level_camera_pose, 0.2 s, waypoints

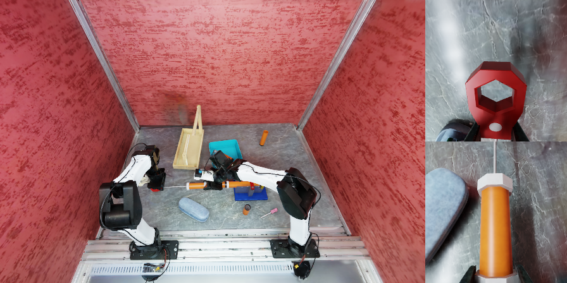R -37 804 384, -62 78 -2, -3 0 100, 36. L -260 815 381, 9 99 -6, -1 6 100, 26. Camera 888, 0 77 64, 100 0 0
R491701346438578498497500600036 L435704345509599494499506600026

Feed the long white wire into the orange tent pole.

R491701346438579498497500600000 L438704345510599495500505600000
